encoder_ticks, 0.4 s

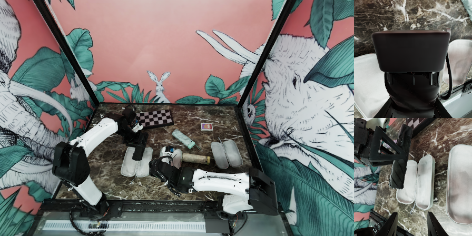R joints 75 77 49 -12 24 74, 172 43 168, 58 55 -59, 4 -75 -66, 39. L joints -22 98 81 -66 21 -13, 298 140 130, -4 -38 -93, -10 -92 38, 45. Camera -119 -60 889, 63 -1 -77, 1 -100 1
2899,2929,2610,1911,2324,2889,39,1797,3168,2965,1292,2288,1897,45

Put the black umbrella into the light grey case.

2894,2950,2600,1870,2355,2900,38,1731,3195,2968,1198,2069,1806,30
